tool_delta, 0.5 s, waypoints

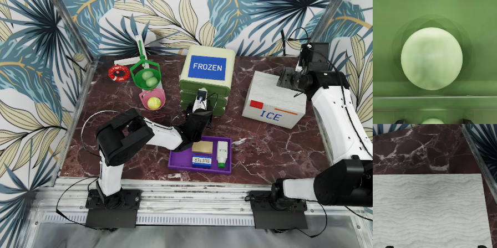R 369 586 494, 23 73 65, 94 -1 -33, 64. L 50 722 497, 21 25 95, 98 1 -22, 44. Camera 844, -2 88 48, 100 2 0

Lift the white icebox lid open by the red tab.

R383436484499550510501 L487407409507487501501
